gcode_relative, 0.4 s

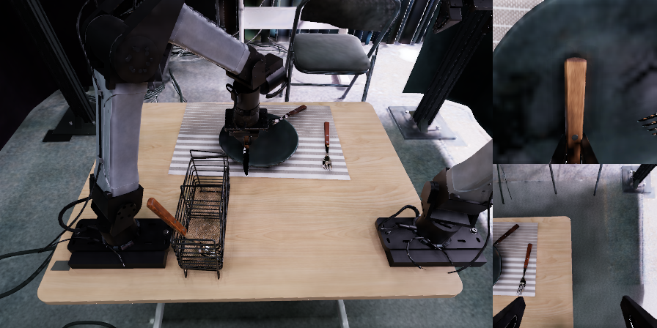R 278 -357 323, 49 0 -87, -1 -100 -1, 95. L 271 59 30, 16 0 -99, 0 -100 0, 13. Camera -297 68 562, 67 -1 -74, -1 -100 1

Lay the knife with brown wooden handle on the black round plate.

T2 G91 G1 X29.7 Y-1.6 Z40.0 A-0.5 B-7.2 C0.0 S0.0
